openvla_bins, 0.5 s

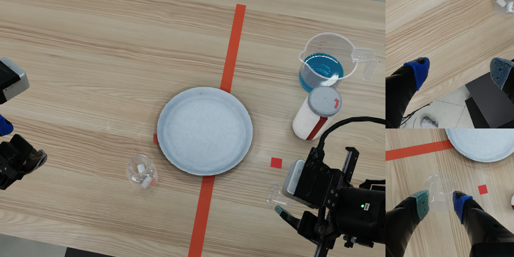R 131 101 550, -57 1 82, 41 -86 29, 24. L -233 21 536, 30 17 94, 77 54 -34, 66. Camera 656, 0 -39 -92

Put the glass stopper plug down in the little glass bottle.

109 121 118 152 91 138 24 173 132 114 119 162 103 178
